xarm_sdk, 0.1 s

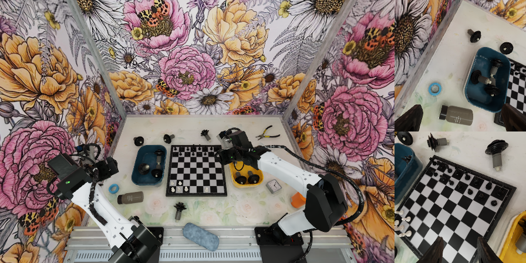R 329 -56 156, 45 50 -74, 52 -82 -24, 42. L 207 435 255, 69 9 -72, 35 -91 22, 92. Camera -129 61 887, 64 -1 -77, 0 -100 1
right.set_servo_cartesian([328.5, -56.1, 155.7, -162.2, -38.9, 20.9])
right.set_gripper_position(388)
left.set_servo_cartesian([207.4, 434.8, 255.1, 163.1, -41.2, 32.2])
left.set_gripper_position(850)

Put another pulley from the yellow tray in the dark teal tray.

right.set_servo_cartesian([319.7, -89.7, 138.7, -160.9, -35.6, 15.6])
right.set_gripper_position(396)
left.set_servo_cartesian([207.4, 434.7, 255.2, 163.1, -41.2, 32.2])
